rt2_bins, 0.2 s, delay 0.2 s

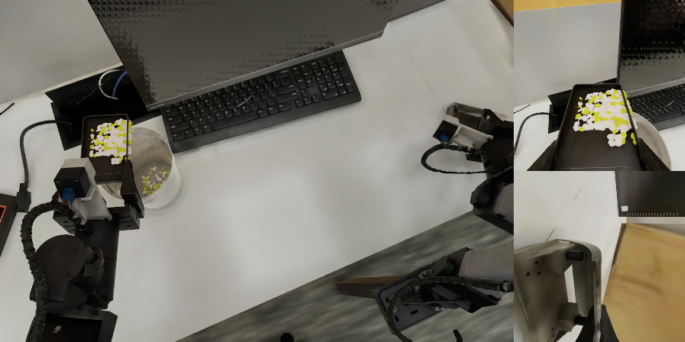R 259 -571 57, 78 -52 -36, 28 -22 93, 4. L 384 139 213, 93 -29 -23, -31 -95 -5, 68. Camera 142 -8 761, 26 -11 -96, -39 -92 0

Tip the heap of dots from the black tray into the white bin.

0 128 128 127 128 128 128 255 129 131 128 126 129 129 87
